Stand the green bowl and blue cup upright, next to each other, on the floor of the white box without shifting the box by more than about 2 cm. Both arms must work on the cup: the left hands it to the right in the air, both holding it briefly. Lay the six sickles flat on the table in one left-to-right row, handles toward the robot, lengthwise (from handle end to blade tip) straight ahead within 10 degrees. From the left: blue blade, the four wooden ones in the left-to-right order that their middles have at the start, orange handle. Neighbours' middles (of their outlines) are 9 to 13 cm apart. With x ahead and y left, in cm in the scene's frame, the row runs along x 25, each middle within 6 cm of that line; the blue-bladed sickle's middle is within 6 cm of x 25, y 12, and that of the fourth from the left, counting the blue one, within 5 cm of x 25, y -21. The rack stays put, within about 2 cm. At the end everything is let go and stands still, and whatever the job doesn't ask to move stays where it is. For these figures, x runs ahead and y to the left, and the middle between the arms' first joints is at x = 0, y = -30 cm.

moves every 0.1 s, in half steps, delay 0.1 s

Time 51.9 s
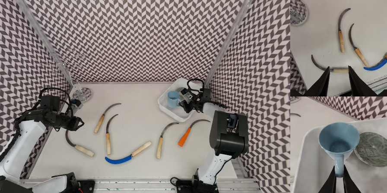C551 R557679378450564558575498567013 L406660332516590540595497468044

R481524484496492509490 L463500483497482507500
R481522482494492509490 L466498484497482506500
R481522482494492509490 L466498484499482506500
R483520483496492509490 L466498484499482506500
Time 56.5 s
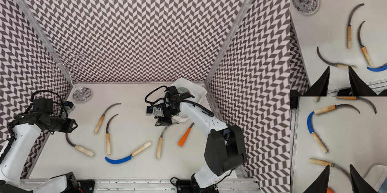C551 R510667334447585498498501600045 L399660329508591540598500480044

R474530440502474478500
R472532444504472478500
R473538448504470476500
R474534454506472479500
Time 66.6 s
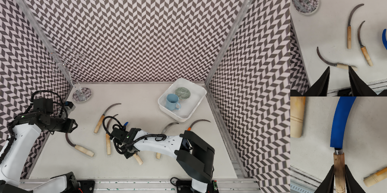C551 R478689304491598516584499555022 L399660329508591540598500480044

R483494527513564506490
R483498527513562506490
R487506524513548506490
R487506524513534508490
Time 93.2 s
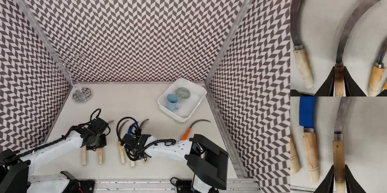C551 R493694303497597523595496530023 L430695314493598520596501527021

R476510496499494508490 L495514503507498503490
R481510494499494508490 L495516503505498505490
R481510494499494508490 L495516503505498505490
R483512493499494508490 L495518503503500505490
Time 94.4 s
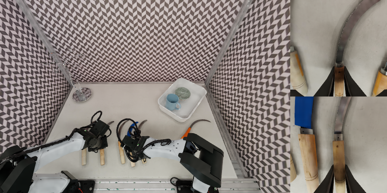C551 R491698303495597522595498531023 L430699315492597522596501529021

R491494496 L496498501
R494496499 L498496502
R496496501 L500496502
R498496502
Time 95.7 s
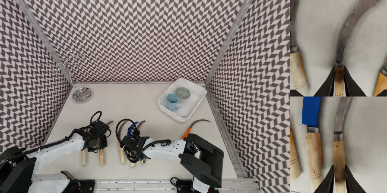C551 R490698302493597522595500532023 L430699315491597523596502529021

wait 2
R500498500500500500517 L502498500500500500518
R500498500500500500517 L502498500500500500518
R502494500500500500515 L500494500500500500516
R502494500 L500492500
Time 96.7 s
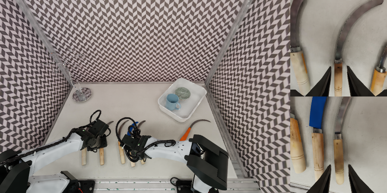C551 R490690302490597523595503531038 L431694316493596526596500528037

R577462524503534494500 L519456485493500503500
R593488527502536490500 L524470478493498505500
R599508525502536488500 L531480477493498505500
R600518523502536488500 L537486476493496505500
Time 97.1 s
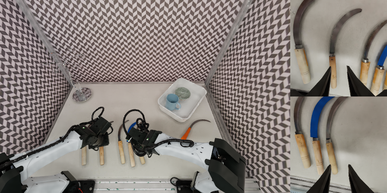C551 R500684307492596527599503515038 L437687315495596526597499524037

R597518526504536491500 L540496481495494505500
R592514529505536493500 L542504483495492507500
R588514529505534495500 L540508483495492507500
R586514530505534495500 L541508485495492505500
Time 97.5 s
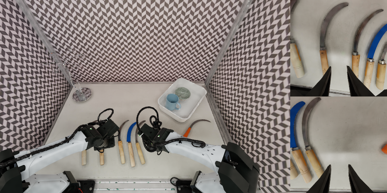C551 R515685311500596529600501497038 L446686312495597525597499523037

R586514532507534495500 L541508487497492504500
R582514531507532495500 L541510487497494506500
R584512532507532495500 L543512488497494506500
R585512534507532495500 L545512488497494506500
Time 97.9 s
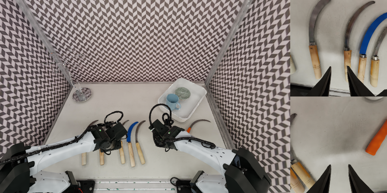C551 R528686315505595531598501480038 L455687310495597525598499522037

R581512533507530493500 L543510488499494506500
R584514532505528493500 L543510488499494506500
R584512532505528493500 L543512488499494506500
R582512531505528493500 L539514487497494506500
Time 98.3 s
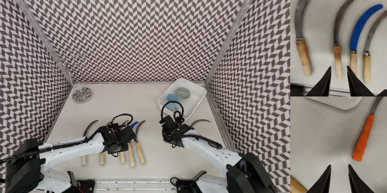C551 R541687320512594532593501462038 L464687308496597526598498521037

R578512529505526493500 L535514488497494507500
R571512525505522493500 L528512491499494508500
R563512522503520493500 L522512492499494508500
R551510520503516493500 L514512492499494508500
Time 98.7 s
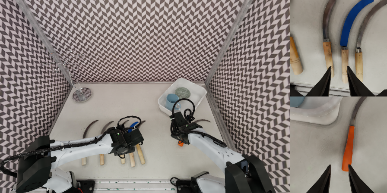C551 R552687324518593533586501449038 L471688307497597526598498521037

R540512516501512494500 L507512493496494509500
R534514512499510494500 L503512496496494509500
R531514510499510494500 L501512496498496510500
R529516509497510493500 L497512495498496510500
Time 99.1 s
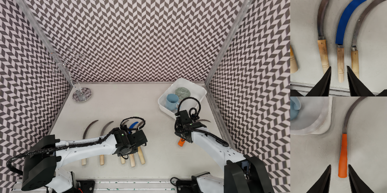C551 R557687327520592533583502444038 L474688306497597526597498522037

R527516509497508493500 L497512493498498510500
R527516509497508493500 L499512496499496508500
R525514509499508494500 L498512498499496508500
R523512508499508496500 L498512498496496509500
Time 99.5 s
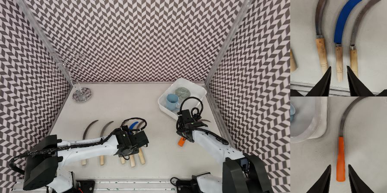C551 R560688327522592533581502441038 L475688305496597526598498522037

R517512505497506495500 L496512499498498510500
R513512505497504495500 L492512499498498510500
R509512504497502495500 L489512496498498510500
R509512504 L488512498496498509500
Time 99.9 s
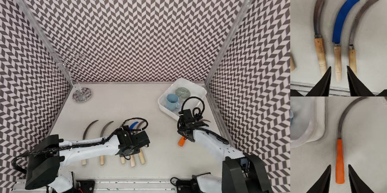C551 R561688328523592533580502440038 L476688306496597526598498522037

R509512504 L488512498496498509500
R509512504497502495500 L490510498499498508500
R508510501 L492506499
R504504501 L496502501
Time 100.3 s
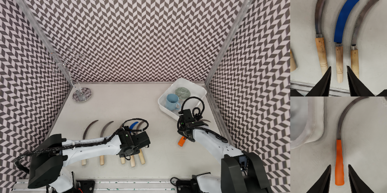C551 R562689328524592531580500440038 L475689305493597525597501523037

hold
hold
hold
hold
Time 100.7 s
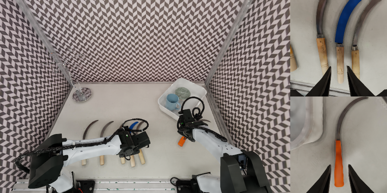C551 R562689328525592532580499440038 L475689305492597525597502523037

R503512505 L505506483489500496500
R506522509 L512512468477498494500
R510536514 L516522460467498492500
R511542516 L516530460463498491500
R509540516 L512530466465498489500
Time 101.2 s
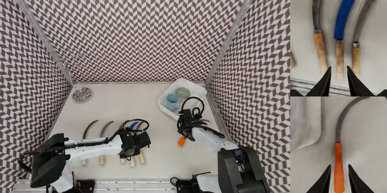C551 R564693330526592530579498439038 L476692301493599516597503523037

R504528513 L511520476473498491500
R500518510 L509520485481498490500
R497514507 L508522489487500492500
R497514504 L505524493489500494500
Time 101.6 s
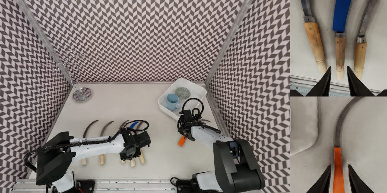C551 R565696332526591532579498439038 L477695299495600507597503525037

R498516500 L501528494491502494500
R498516498 L499530494491502496500
R498516498 L499528494493502497500
R496516497 L501526494493502495500
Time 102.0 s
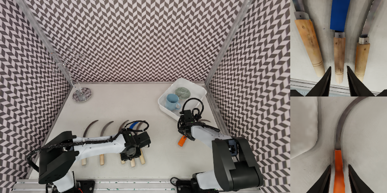C551 R566698333527591532579498439038 L477698299495600506597503525037

R494514497 L501520494493502495500
R495512495 L499514494493502495500
R495510493 L501510496493502497500
R493508493 L499510496494500497500
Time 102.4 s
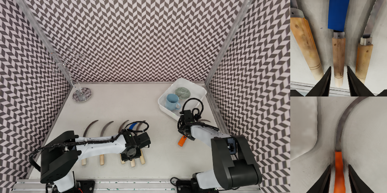C551 R566698334527591532579498439038 L477699299496600506597502524037

R493508493 L499508496494500497500
R493508493 L499508496494500497500
R493508493 L499506496494500497500
R495506495 L499504496
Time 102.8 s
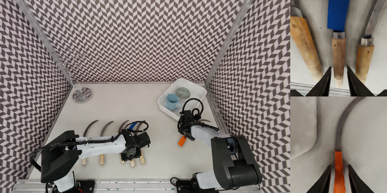C551 R566699333526591532579499439038 L477700299497600504597502525037

R496502497 L501502496
hold
hold
hold
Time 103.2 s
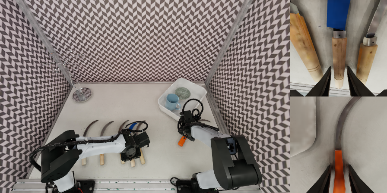C551 R565699333525592532580499439038 L477700298498600503597501524037

hold
R500500500500500500462 L498500500500500500462
R500500500500500500462 L498500500500500500462
R500500498498502500479 L500500500500500500478
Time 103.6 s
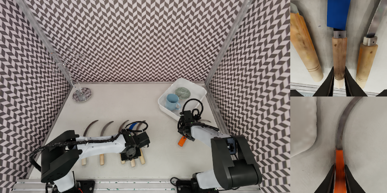C551 R565699333524592532580500440022 L477700298498600503597502524023

R500500498498502500479 L498500500500500500478
R500500498500502500479 L498500500500500500478
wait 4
R507478495 L498476500
R512456492 L496450501
R517412487500498500490 L465424502
R522372492504494499490 L438398505
R514360501508484499490 L419410507
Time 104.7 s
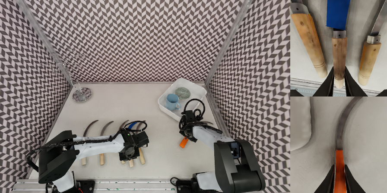C551 R567692330525593529579498439022 L473694298497600502597502525023

R505374493506474499490 L406442503
R498398479498466500490 L399476495499506506490
R495434481496472499490 L434488496499506506490
R473444483498470500490 L441484501502506500490
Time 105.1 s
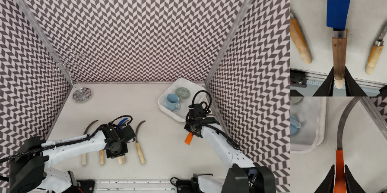C551 R568676328521592533585499447022 L458689298496600501596504526023

R449448480502468500490 L440480507505506497490
R433442479506464499490 L423482508505504497490
R449444492510474500490 L448480509505504497490
R446456494510476502490 L448484507505508497490
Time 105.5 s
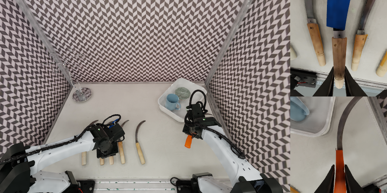C551 R560672323516593533592498461022 L447688299497600501596503527023

R438468493510474502490 L440486507503508496490
R419472487510468502490 L419486507504506499490
R442472493512478502490 L446484506504506499490
R447476492512482502490 L448484505504510499490
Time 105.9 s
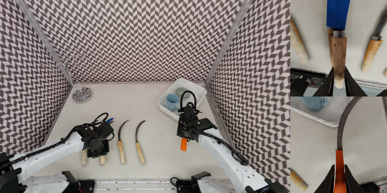C551 R549670320509593534597499477022 L436688299498600501596502528023

R441478491510482502490 L438488507502510498490
R423478486510474502490 L417488507504506499490
R447478492510484502490 L442486504504508501490
R450478495512486502490 L447486502502512500490
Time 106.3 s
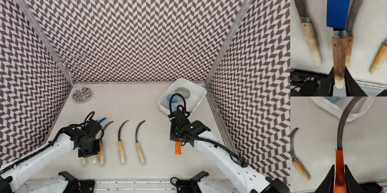C551 R539670316504594535600499490022 L424688299498600501596502529023

R442478495512482502490 L440488505502514498490
R422476492512476502490 L419490507504508499490
R441478499512484502490 L444488504504512499490
R442482504511484504490 L448488505504516499490
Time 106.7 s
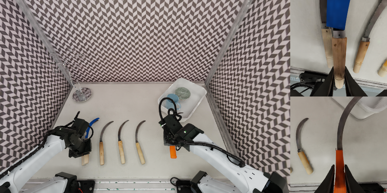C551 R530671312500594534600499503022 L413688299498600500595501530023

R436486502513482505490 L442488507504516499490
R419492499513476505490 L419488509504510499490
R420514503513474508490 L415488511504512501490
R435532510515476509490 L417488511504516501490
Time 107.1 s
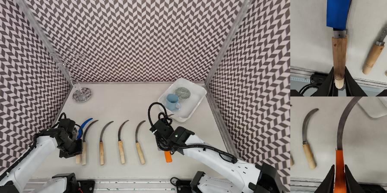C551 R521674308497594534599497516022 L401688299499600500595501531023

R449550513514474511490 L418488515506518501490
R461536511511480508490 L443484524508518501490
R466538518512484510490 L441494534512518502490
R465538522512488512490 L440504536514516503490
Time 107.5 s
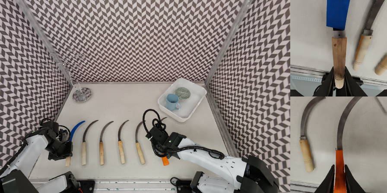C551 R518683308495594534597497523022 L392689297501600496596500527023

R470550517512490510490 L431510534512510502490
R472544517510492510490 L439508533513510505490
R470528521512494512490 L457510535513512505490
R467516522512494514490 L469512535515510507490
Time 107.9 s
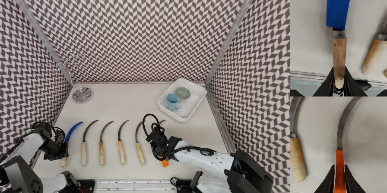C551 R518693307494594534597496525022 L384693297502600496597499526023

R470512521512496512490 L478514532513508505490
R474512518510496510490 L483516525509504504490
R479508516508496510490 L486512522507502503490
R479504514508496510490 L488508522509502504490
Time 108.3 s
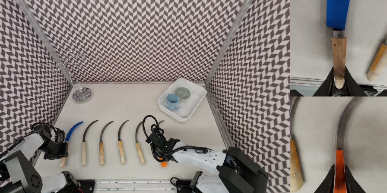C551 R517697308493593535597498526022 L382697298501600498597500523023

R479504514508496510490 L490508521509500504490
R481506515509496508490 L490510521508500501490
R481506513507496507490 L490510521508500501490
R484502511507496507490 L491506517506500501490
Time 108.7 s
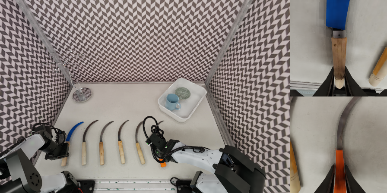C551 R516699309491593536597499526022 L382699299501600500597499522023

R486498510505496505490 L492502513
R486496508505496505490 L494498511
R486496508503496505490 L494496509
R486496508503496505490 L495496507
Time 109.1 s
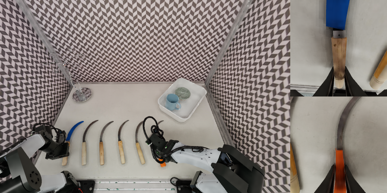C551 R516699309491593537597499526022 L381700300501600501598499522023

R486496508503496505490 L495496507
R489496506503496505490 L495496507
R491496506 L495496507
R493496505 L495496507
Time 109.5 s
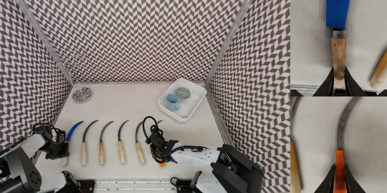C551 R515699309489592537596500527022 L381700300501600501598499522023

R497496504 L495496507
L495496507
L495496507
L497496506
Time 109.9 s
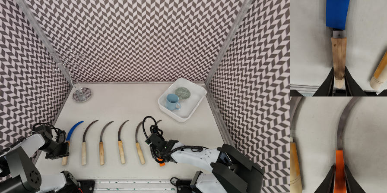C551 R514699310488592537596501528022 L381700300501600501598499522023

L497496506
L497498504
L497498504
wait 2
R500496500502500500528 L500496502502500502527
R500496500502500500528 L500496502502500502527
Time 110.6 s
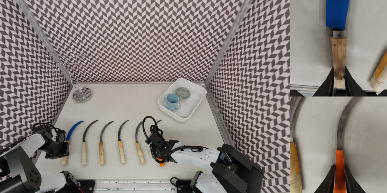C551 R514699310488592538596501528025 L381700301501600501598499522026

R500492500502500500524 L500494500500500500523
R502492500 L502492498
R502468498 L503466496
R504442499 L505442493
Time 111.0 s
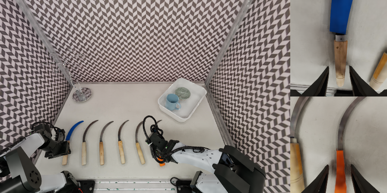C551 R514697310487591539596502528049 L380698302499600503598500522049

R504408499 L508410489
R505392497 L512396482494500497500
R514410490494500491500 L517412473491500494500
R521436484490500488500 L523432466487500492500
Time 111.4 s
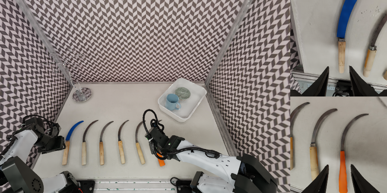C551 R511680312482589542596506528049 L378681306495599509597503522049

R526474480488500486500 L525470464484500489500
R524496482490500486500 L522492468486500489500
R517502487492500488500 L517502475489500492500
R510500492495500493500 L512504480491500494500
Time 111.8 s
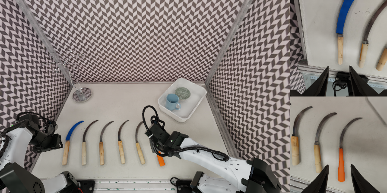C551 R514677311486591539596502528049 L379676303498600505597501522049

R507498495 L509504485493500497500
R505498497 L508504487494500497500
L506504491
L505504493
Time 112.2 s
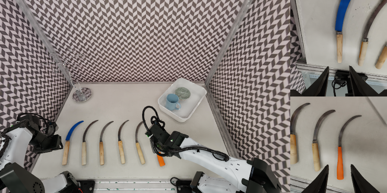C551 R514676310488592538596501528049 L380676302499600503597500522049

L503504494
L503504496
L503504496
L503504496
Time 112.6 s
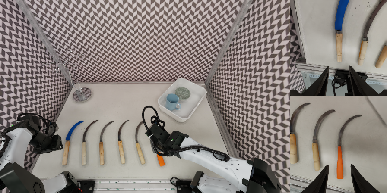C551 R514676310488592538596501528049 L380677302500600502597500522049

L503504496
hold
hold
hold
hold
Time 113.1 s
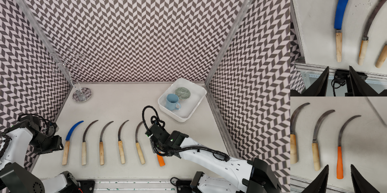C551 R515676310488592538596501528049 L381677301500600502597500522049

hold
hold
hold
hold
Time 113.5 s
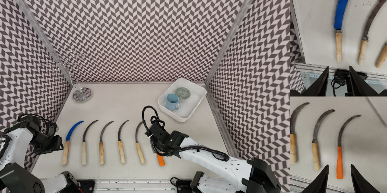C551 R515676310488592538596501528049 L381677301500600502597500522049

hold
hold
hold
hold
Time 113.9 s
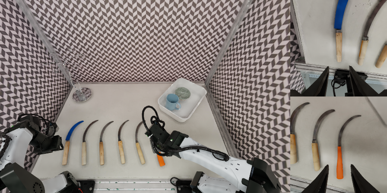C551 R515676310488592538596501528049 L381677301500600502597500522049

hold
hold
hold
hold
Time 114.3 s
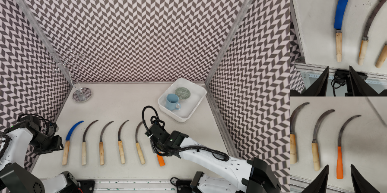C551 R515676310488592538596501528049 L381677301500600502597500522049

done
